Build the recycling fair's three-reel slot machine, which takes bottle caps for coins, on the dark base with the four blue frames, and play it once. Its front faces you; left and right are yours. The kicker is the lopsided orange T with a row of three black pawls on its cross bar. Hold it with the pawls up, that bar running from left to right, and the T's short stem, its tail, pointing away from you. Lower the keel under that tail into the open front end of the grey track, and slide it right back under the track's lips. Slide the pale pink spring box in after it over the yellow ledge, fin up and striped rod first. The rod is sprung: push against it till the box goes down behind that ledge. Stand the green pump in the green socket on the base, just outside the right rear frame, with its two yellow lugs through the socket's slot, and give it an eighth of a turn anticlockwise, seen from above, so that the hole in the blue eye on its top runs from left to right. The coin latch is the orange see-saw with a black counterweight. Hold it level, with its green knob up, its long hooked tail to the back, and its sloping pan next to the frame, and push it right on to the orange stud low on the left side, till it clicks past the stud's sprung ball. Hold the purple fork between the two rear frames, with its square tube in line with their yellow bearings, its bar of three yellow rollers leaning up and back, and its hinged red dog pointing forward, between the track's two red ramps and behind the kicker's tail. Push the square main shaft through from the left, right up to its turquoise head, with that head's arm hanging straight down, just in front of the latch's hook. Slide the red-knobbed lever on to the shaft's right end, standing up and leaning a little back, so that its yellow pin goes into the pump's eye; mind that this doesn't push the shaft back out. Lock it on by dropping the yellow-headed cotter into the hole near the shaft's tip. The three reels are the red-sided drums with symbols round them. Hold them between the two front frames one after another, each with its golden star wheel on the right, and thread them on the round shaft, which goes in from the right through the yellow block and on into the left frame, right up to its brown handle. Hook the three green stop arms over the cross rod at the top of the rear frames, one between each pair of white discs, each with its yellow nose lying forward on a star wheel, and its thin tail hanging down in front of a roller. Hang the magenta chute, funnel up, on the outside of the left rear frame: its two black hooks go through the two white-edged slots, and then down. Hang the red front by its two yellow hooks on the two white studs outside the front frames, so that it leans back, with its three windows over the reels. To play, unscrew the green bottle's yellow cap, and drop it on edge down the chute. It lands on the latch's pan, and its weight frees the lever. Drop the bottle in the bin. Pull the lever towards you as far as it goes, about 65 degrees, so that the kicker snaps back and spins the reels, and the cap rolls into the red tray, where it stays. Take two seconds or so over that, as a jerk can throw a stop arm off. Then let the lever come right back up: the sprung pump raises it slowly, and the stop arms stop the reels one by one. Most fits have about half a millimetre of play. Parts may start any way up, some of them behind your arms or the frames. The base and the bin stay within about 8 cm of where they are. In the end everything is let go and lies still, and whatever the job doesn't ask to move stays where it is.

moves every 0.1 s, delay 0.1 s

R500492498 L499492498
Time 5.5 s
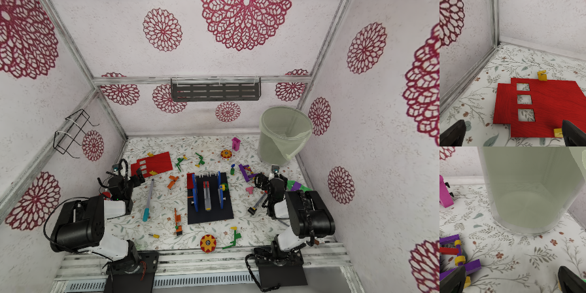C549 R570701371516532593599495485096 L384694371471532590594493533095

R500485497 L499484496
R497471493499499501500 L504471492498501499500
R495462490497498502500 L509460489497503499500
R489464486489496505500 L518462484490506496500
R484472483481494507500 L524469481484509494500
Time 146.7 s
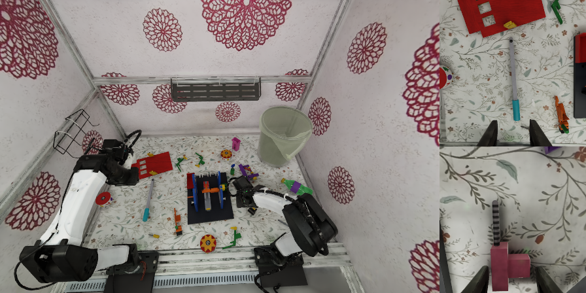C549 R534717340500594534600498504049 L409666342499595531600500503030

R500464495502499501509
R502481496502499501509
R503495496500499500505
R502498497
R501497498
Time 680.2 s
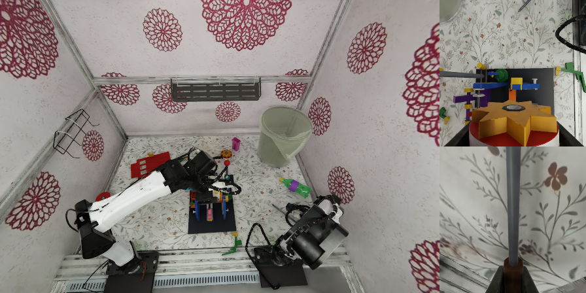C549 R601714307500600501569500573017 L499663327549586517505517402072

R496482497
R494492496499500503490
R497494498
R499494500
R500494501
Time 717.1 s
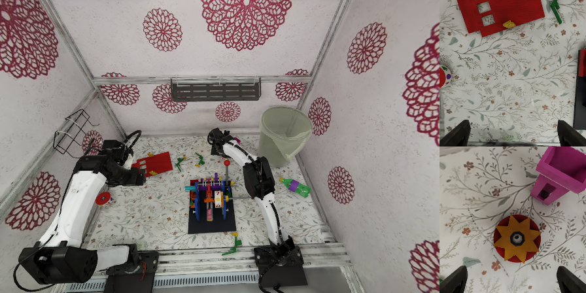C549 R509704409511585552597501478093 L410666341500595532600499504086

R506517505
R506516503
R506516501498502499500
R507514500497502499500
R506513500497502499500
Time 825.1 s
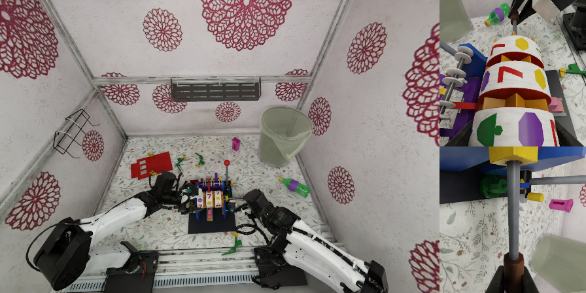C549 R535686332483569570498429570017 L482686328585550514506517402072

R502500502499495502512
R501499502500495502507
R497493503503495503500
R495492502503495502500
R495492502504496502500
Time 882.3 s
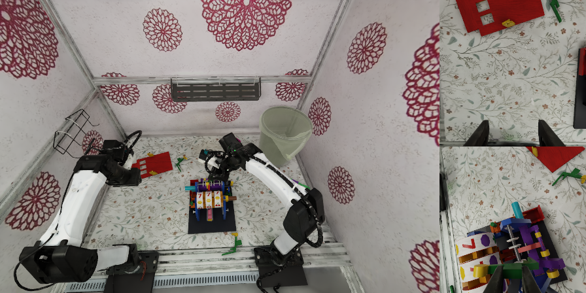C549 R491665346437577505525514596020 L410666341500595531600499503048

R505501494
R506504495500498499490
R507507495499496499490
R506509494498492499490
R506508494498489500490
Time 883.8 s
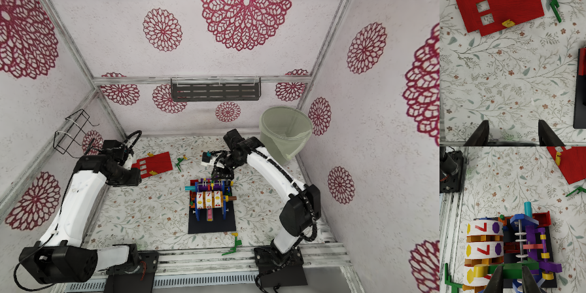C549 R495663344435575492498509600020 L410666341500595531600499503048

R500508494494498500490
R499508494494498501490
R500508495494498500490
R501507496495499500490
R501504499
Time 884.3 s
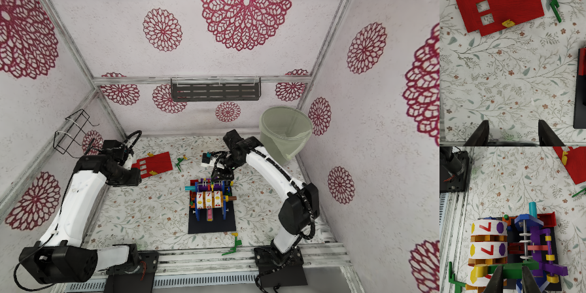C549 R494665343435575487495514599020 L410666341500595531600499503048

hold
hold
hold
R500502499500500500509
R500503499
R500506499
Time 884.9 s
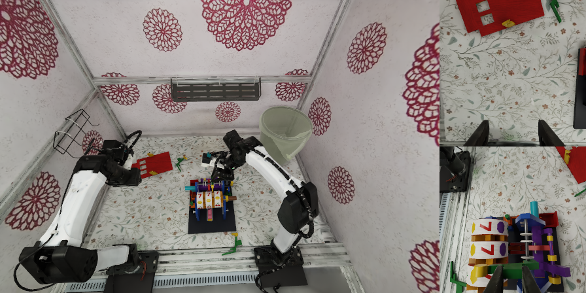C549 R494665343435575486495514599020 L410666341500595531600499503048

R500508498
R499508498500499500500
R498507497
R498506497
R498507497501498500500
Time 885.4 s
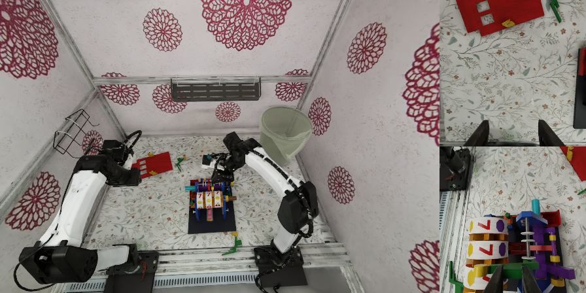C549 R495668343435575485495515599020 L410666341500595531600499503048

R499506498
R499505498
R499506498
R499506498
R499504499
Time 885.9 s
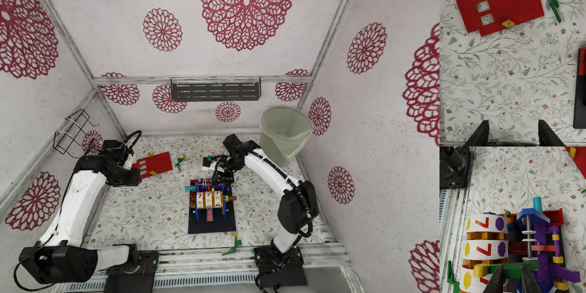C549 R495670342435575484494516599020 L410666341500595531600499503048

R499502499
R499502499
R499502499
R499502499
hold
hold
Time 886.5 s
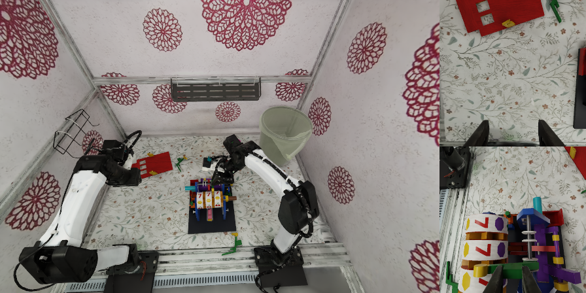C549 R495671342435574485494515599020 L410666341500595531600499503048

hold
hold
hold
hold
R500501500500500499514
R500501500500500499514
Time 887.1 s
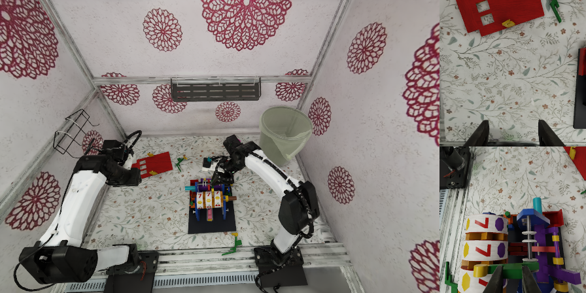C549 R494671342435574484493515599025 L410666341500595531600499503048

R501500501500501499509
R502499503
R502499503
R502499503
R501498502
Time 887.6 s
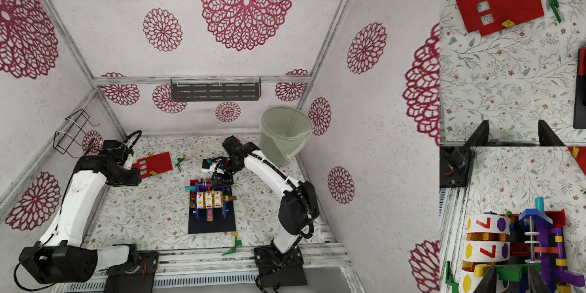C549 R494671341435575484493515599033 L410666341500595531600499503048

R500498502
R500498501
R500498501
R500498501
R500498501
R500498501
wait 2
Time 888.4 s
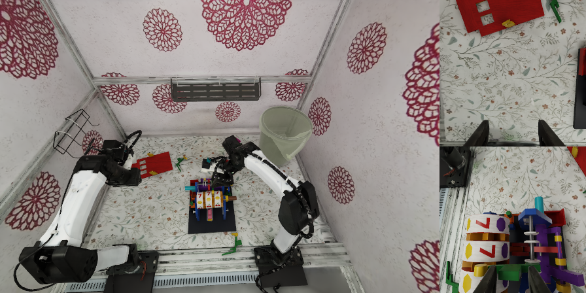C549 R494671341435575484493515599033 L410666341500595531600499503048

hold
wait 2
R503498502 L506506508499498500500
R506495503 L512512515499495499500
R509491504 L517521525498492499492
R511489503500500500500 L519528531497489499492
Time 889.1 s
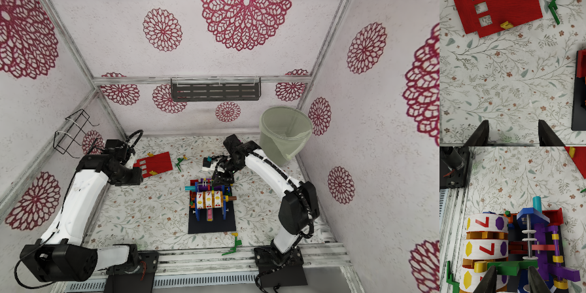C549 R496669343435575486495515599033 L413668344500595531600498504045

R511488501 L518529534497487499495
R514486499 L518528535498486499495
R516483498499499500500 L518526535499485499495
R518482498 L519525536500485499500
R519489496498504499500 L519522537500485499495
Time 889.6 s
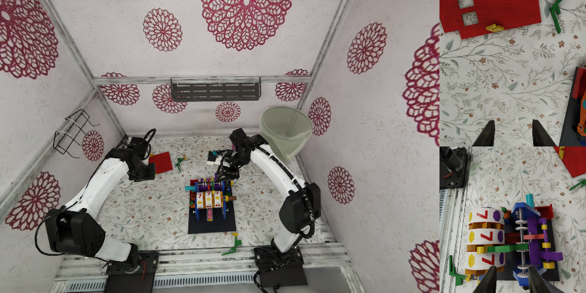C549 R501663345435575488498513599033 L420680354498597524599498515036

R520497494496509498500 L520519539501485499495
R521502493496512497500 L520518540502485499500
R523502493497515496500 L520520539501485499500
R523501495498516496500 L520521537500485499500
R522502498498517495500 L520522537500486499500
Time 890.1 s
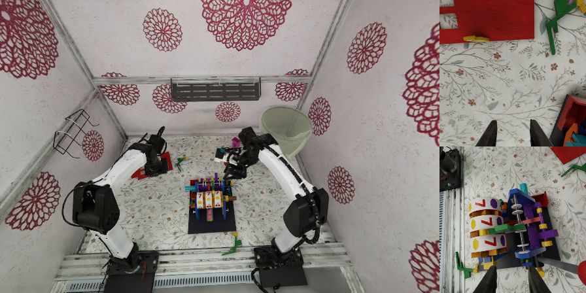C549 R509661345437577494511517598033 L428690367496598522596497529031

R522503500499518495500 L520523535500486499500
R523504501499518495500 L520523534499486499500
R523504501499518495500 L520524534498486499500
R523503502499518495500 L520524534498486500500
R523504502499518495500 L519526531497486500500
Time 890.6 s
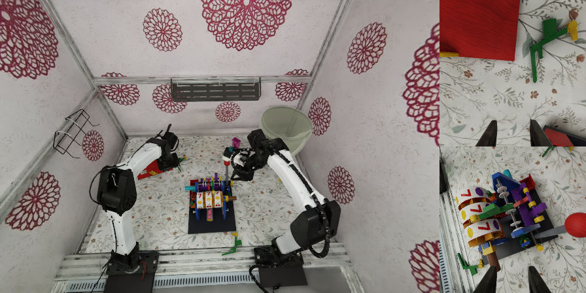C549 R517661345442581505533518593033 L437700382496598520590495543031

R523505501499518495500 L518527527496486501500
R527505501499521494500 L511519514496490501500
R530505502499524494500 L503512503496493502500
R534504503499526493500 L497505495496495503500
R535505503499527493500 L496502496497497503500
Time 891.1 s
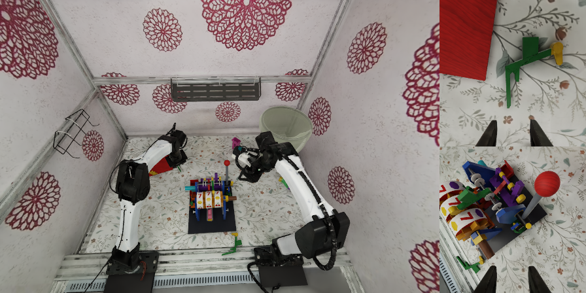C549 R527662345450585516557518580033 L443708391496598519585493552031

R535505503499527492500 L496502497497497503500
R535506503498527492500 L497502497497498503500
R536506503498528492500 L497503497497499502500
R537507502498528492500 L498506496497499502500
R537508500497528492500 L499505496
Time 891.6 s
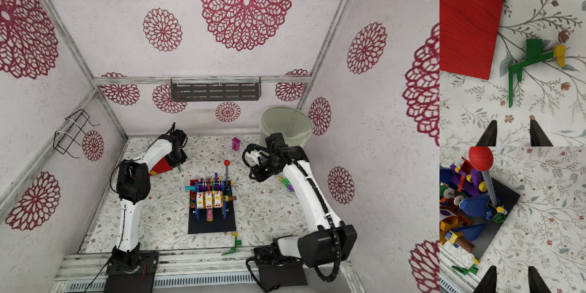C549 R540663346466590528582514556033 L442707391494598518584495554031

R537507499497528492500 L500503498
R527506499498520494500
R525506498498518494500 L501498501
R523505497498517494500 L501498502
R524505497499517494500 L500498502
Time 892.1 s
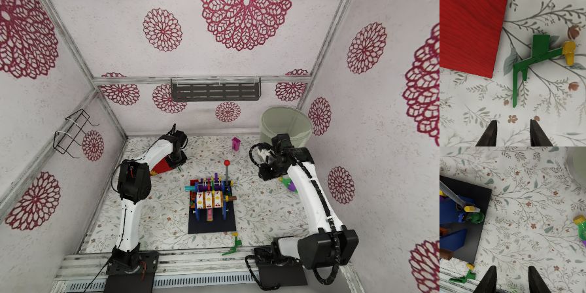C549 R551664347483593533595508529033 L442708390493599516584498555031

R518504497499513495500 L500499501
R516504498500511495500
R514504498500510496500
R514504498500509496500
R514504498500509496500
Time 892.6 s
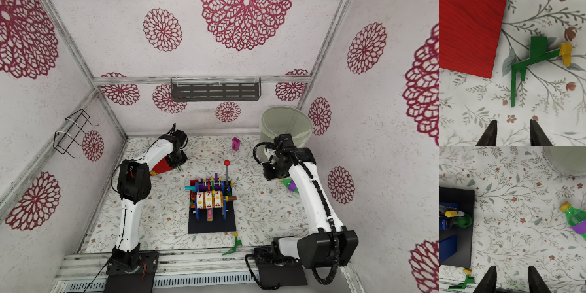C549 R556664347491594533599504515033 L442708390493598516584497555031

R514504498499509496500
R514504498499509496500
R512504498499508497500
R509503499500505497500
R506503499500503498500
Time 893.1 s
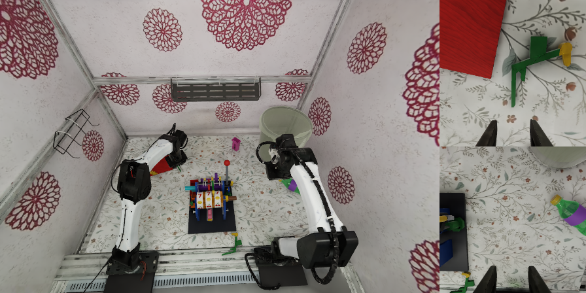C549 R559664347496594533600502506033 L442708390493598516584497555031

R504503500
R503503500
R503503500
R503503500
R502503500
R502502500
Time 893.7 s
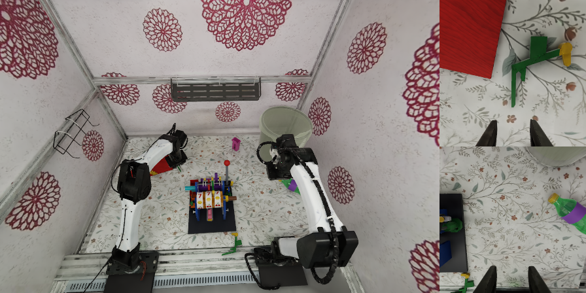C549 R560665347497595532600501505033 L442708390493598516584497555031

hold
R500499502
R500498502
R500498501
hold
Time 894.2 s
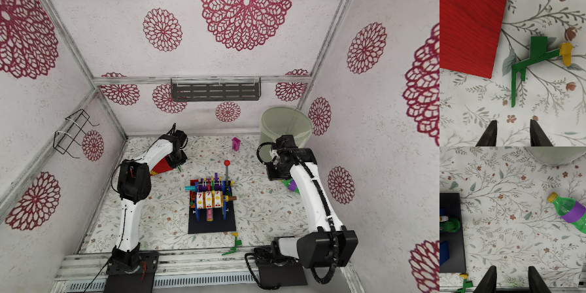C549 R560665347498595532600500504033 L442708390493598516584497555031

hold
hold
hold
L499505502
L498510503500499499500
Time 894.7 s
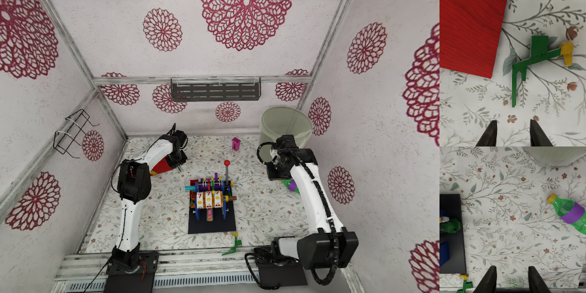C549 R560665347498594533600500504033 L442708390493598516584497555031

L498518504
L499522504
L499523505500498499500
L499517505
L499513506
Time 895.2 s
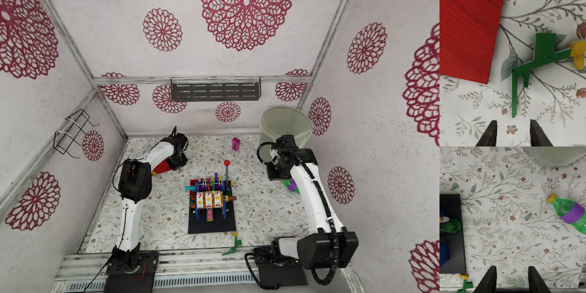C549 R560665347498594533600500504033 L442714390493599515584498555031

L498511505
L497512504
L497514503
L497514504
L496513504
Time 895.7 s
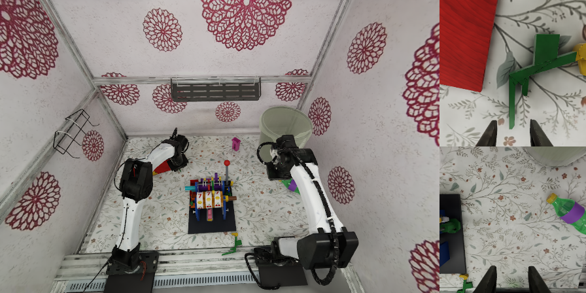C549 R560665347498594533600500504033 L442717391493598516583497555031

L496511503
L496508502
L497505502
L497504502
L497504501
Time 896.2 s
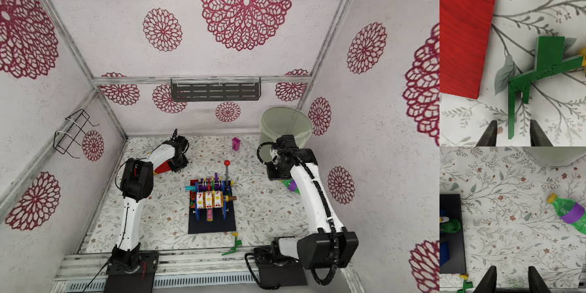C549 R560665347498594533600500504033 L442719392493598517583496555031

L497504501
L498504501
L499502501
hold
hold
hold
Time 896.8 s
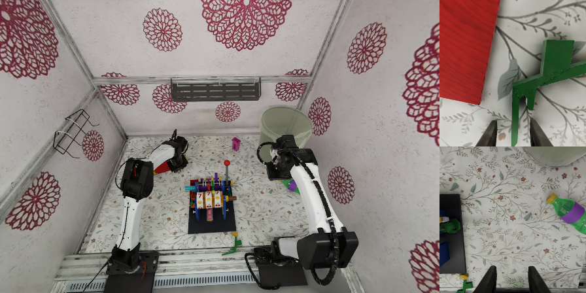C549 R560665347498594533600500504033 L441721392493598516583497556031

hold
L501499501500500499469
L501499501500500499469
L501499501500500499488
hold
hold
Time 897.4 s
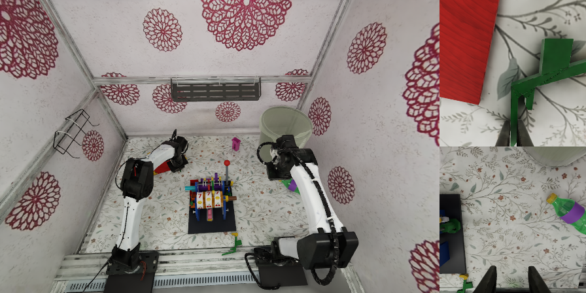C549 R560665347498594533600500504033 L441721392493599516583497556005

hold
L500498501
L500496500
L500487500
L499479499
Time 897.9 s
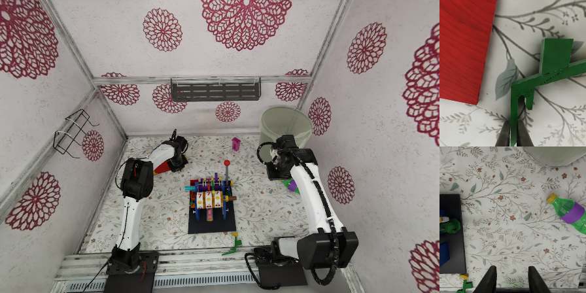C549 R560665347498594533600500504033 L442720392494599516583496556005

L499468499
L498462497
L498468496
L497476495
L497483494
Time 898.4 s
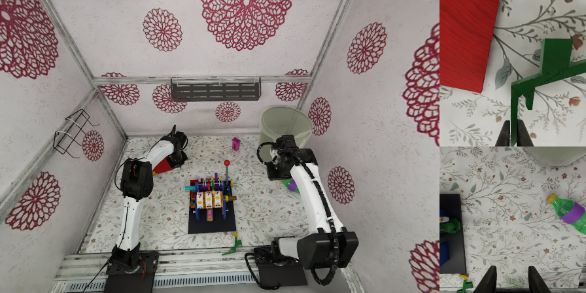C549 R560665347498594533600500504033 L442713393494599515583496556005

L498484496
L498484498
L499484500
L499484501503500500496
L499485501503500500496
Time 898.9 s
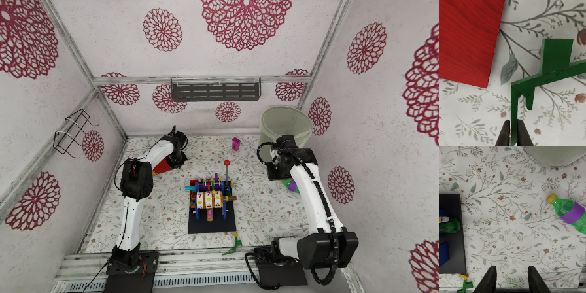C549 R560665347498594533600500504033 L442713392494599513583498556005

L499489502
L499495501
hold
L499503500
L499503500
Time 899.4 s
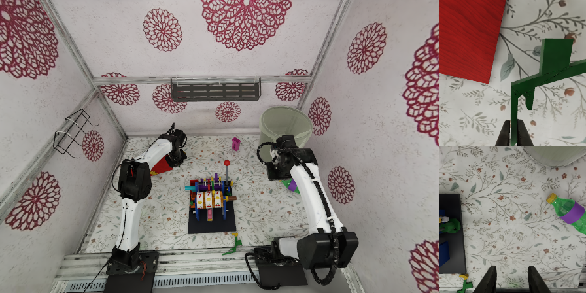C549 R560665347498594533600500504033 L442709392494599516583496556005

L499503500
L499503500
L499503500
L499503500
L500503500
L500503500
L500503500
L500503500
L500503500
L501502500
L501502500
L500502500
R491496498501497502500 L499498492503503500496
R483492495501493504500 L498494484506507500496
R471485490501489508500 L496485473510511500496
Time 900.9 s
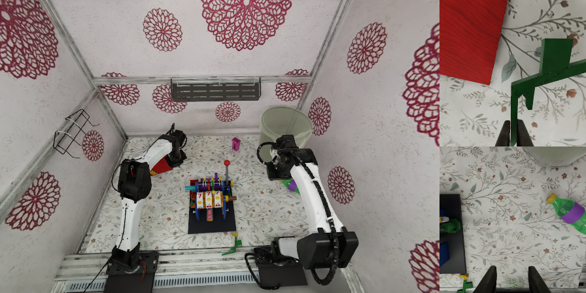C549 R560665347498594533600501504033 L441711390493599515583497556006

R461478486502485512500 L498468474517514498496
R464476487503486512500 L501463486519513497496
R462473484503485513500 L506464489521514497496
R460473482503484513500 L509470487521516497496
R463476483502485512500 L509480483516515498496
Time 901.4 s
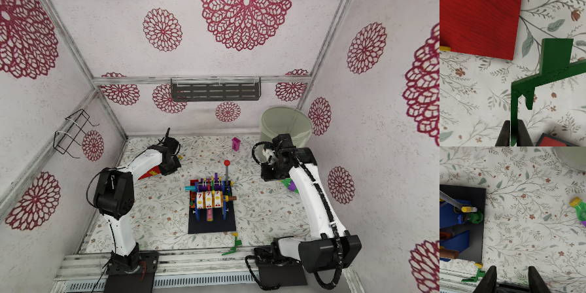C549 R550660343483593532598511518033 L438703377497596528589490544006

R462474482502484513496 L511475483517515498496
R460473481502484514500 L515470485520516497496
R463475483502485513500 L514474485517514498496
R461474482502484514500 L516472483518515498496
R460473481502484514500 L518471484519515497496
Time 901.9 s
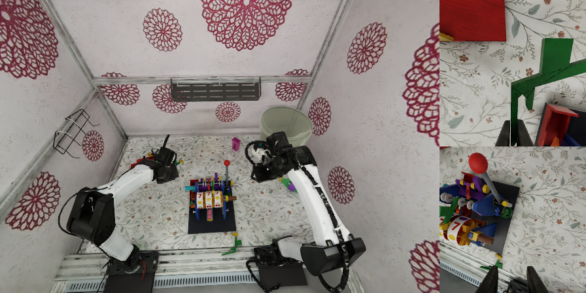C549 R536653338465589528590525535030 L441695366504589545595483525006

R463475482502485513500 L516477484517514498496
R462474482502484514500 L519474483518514497496
R461474481502484515500 L522472484519515497496
R464475483502485513500 L520476485517513498496
R461474483502485514500 L521472484518514497496
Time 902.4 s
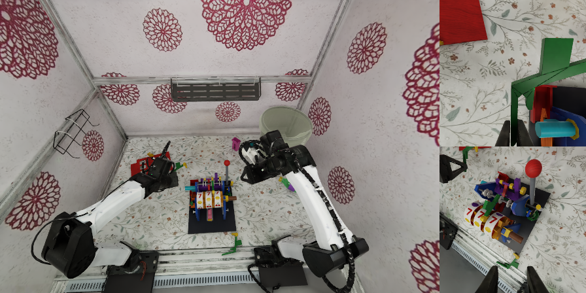C549 R525646333450584522580535549030 L446689356513582556598479508006

R459472483501484515500 L522471483519514497496
R463475485501486514500 L520475484516512498496
R462473485501486515500 L522472483517513497496
R460471484502485516500 L524471482518513497496
R463471486502486515500 L521476483517512497496
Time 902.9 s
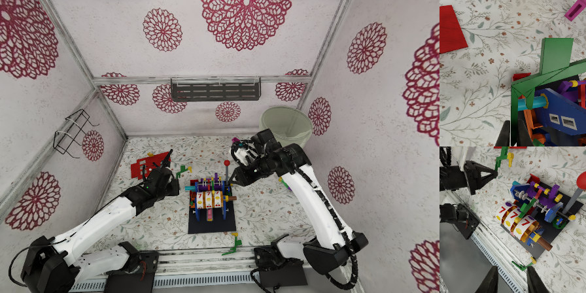C549 R513640327437577512566544561030 L453681347524572565597479488006

R474477491503490512500 L524473482518513497496
R485483496502495509500 L526471483518512496496
R490486497502497507500 L523473485517511496496
R491488497502497506500 L527471484517511496496
R492488496502497506500 L529471484518511496496
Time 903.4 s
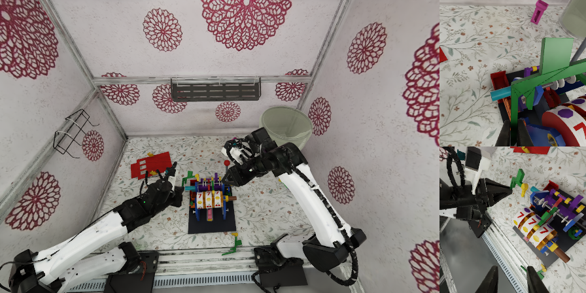C549 R507637325431572508558548565030 L461673337536561571593481468006

R492488496502497506500 L528472485517510496496
R494490497502497505500 L531471484517511495496
R496492497502498503500 L532469485517510494496
R498494498 L533469486517510494496
R500496498 L525474491514507494496
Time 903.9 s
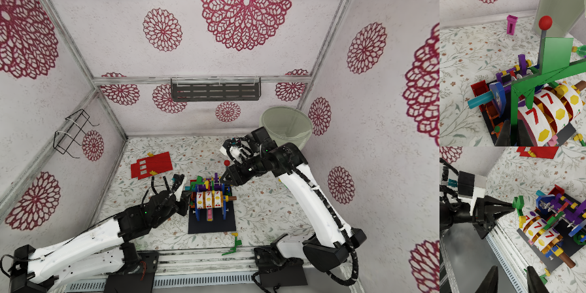C549 R505634324428569506554550567030 L474666328549549572586488450006

R501498499 L522477495512505494496
L521478496510504494496
L522479495510504494496
L522478494509505494496
L519476497509504493496
